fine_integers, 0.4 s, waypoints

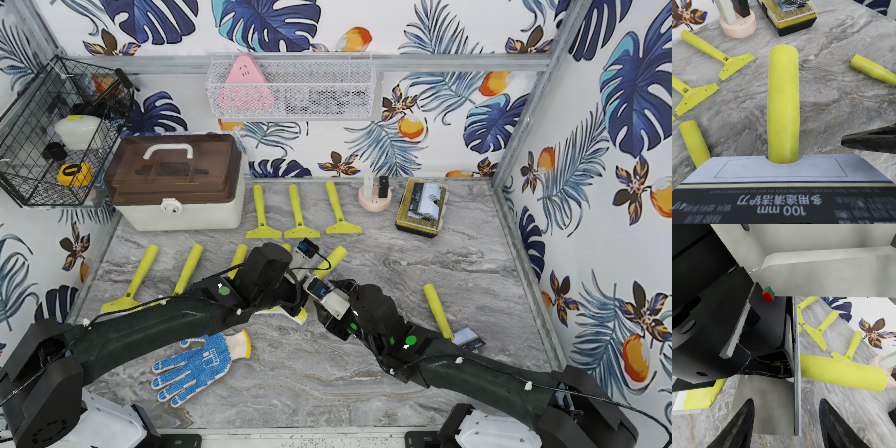R 263 -47 162, 71 57 -41, 71 -59 38, 50. L 296 -9 151, 54 -53 -66, -69 -72 1, 23. Camera -128 -61 883, 62 -1 -78, -1 -100 0
26272,-4741,16159,-21510,-13416,-16180,5026,29608,-901,15070,24195,-9662,10871,2265

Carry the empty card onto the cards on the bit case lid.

27455,-5316,17224,-21858,-12883,-17011,4984,29645,-919,15124,24181,-9651,10895,0
